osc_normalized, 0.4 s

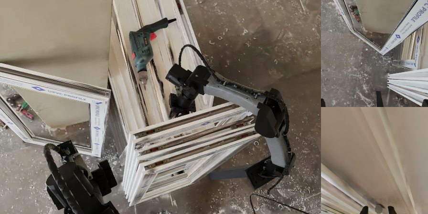R 349 -34 622, -27 33 -91, -54 -83 -14, 20. L 276 350 921, 50 -1 -86, 0 -100 1, 93. Camera 225 317 1612, 17 -30 -94, -43 -88 21

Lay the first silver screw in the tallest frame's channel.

[0.006, 0.003, 0.003, 0.003, -0.012, 0.000, 0.78, 0.000, 0.000, 0.000, 0.000, 0.000, 0.000, -1.00]
